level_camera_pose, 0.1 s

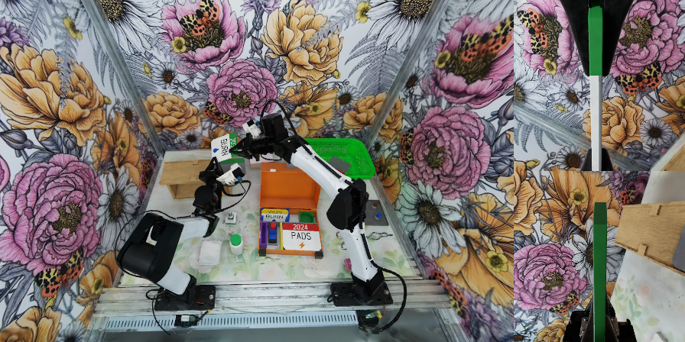R -88 566 576, -93 34 12, 36 90 25, 4. L -156 598 558, -5 -25 97, 36 90 25, 4. Camera 881, 0 76 65, 100 0 0
R478641394407534512536590525004 L461649389495475597536590525004

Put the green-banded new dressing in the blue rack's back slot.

R478641394406533512535590527000 L461649389495475597536590525000
